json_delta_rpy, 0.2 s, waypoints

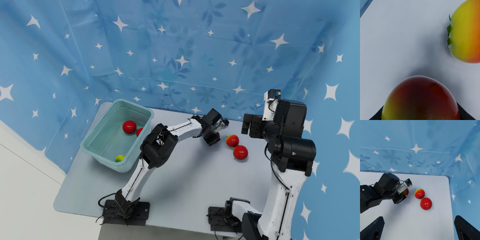R 231 -249 418, 76 -4 -64, -4 -100 1, 94. L 380 -158 34, 25 -41 -88, -87 -49 -2, 61. Camera -170 13 971, 57 1 -82, 6 -100 3

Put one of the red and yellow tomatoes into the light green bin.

{"right": {"position": {"x": -0.3, "y": 0.2, "z": -0.2}, "rotation": {"roll": 0.1, "pitch": 0.6, "yaw": -0.1}, "grip": 1.00}, "left": {"position": {"x": -3.5, "y": 59.9, "z": 70.0}, "rotation": {"roll": -1.4, "pitch": -1.9, "yaw": 7.6}, "grip": 0.22}}
